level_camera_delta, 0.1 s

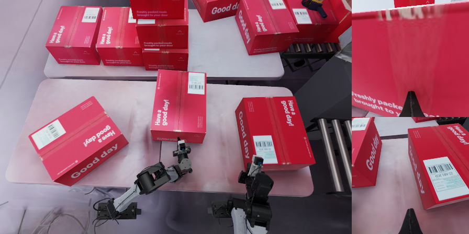R 343 961 203, 15 55 82, 98 1 -18, 0. L 23 1158 396, -22 0 98, 98 3 22, 0. Camera 1248, 1 91 42, 100 -1 0

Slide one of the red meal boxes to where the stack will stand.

R500500500 L519496496500504500500
